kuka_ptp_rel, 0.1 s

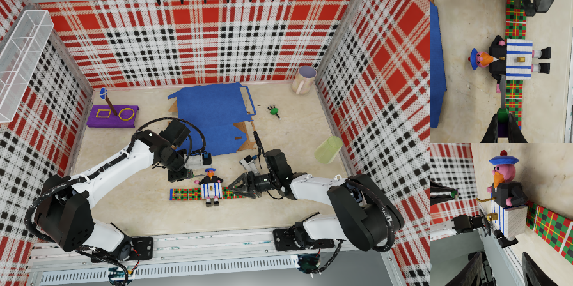R joints 23 79 17 12 -58 47, 169 -79 79, -1 91 -41, -1 -41 -91, 46. L joints -38 88 66 -55 18 48, 214 72 128, -2 -37 -93, -100 -3 3, 13. Camera -111 3 874, 51 -3 -86, -6 -100 0

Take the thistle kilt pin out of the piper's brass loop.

R: PTP_REL {A1 -0.26, A2 -0.70, A3 0.80, A4 -2.82, A5 0.14, A6 -3.96}
R: GRIP(75.9)
L: PTP_REL {A1 2.61, A2 1.42, A3 -0.02, A4 1.01, A5 0.47, A6 2.67}
L: GRIP(0.0)
